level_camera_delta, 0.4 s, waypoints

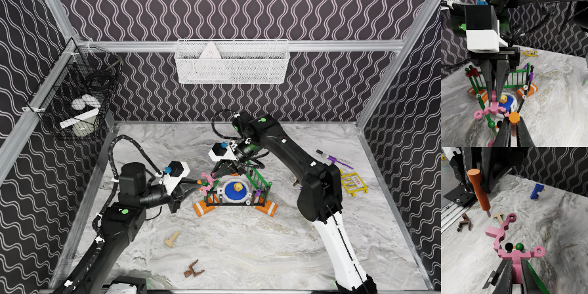R -22 705 461, -77 49 -39, -46 -1 89, 10. L -75 656 393, 87 26 42, 44 0 -90, 9. Camera 891, -1 78 63, 100 1 0

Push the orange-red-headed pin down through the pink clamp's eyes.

R501498500500500500490 L499504502500499501491
